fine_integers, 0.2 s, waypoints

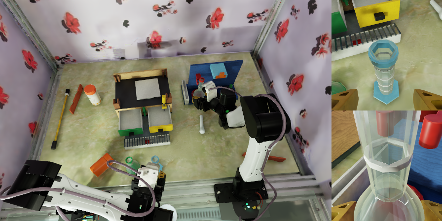R 438 -205 57, 80 50 -35, 53 -85 0, 54. L 71 28 112, 83 -24 -50, -28 -96 -1, 49. Camera -117 -19 841, 52 -2 -85, -7 -100 -2
43783,-20495,5694,-22583,-6505,-15716,5390,7132,2788,11214,25836,-3814,14889,4900

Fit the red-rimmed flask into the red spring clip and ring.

44031,-20492,5663,-22593,-6501,-15698,1325,7133,2790,11212,25836,-3816,14891,4898
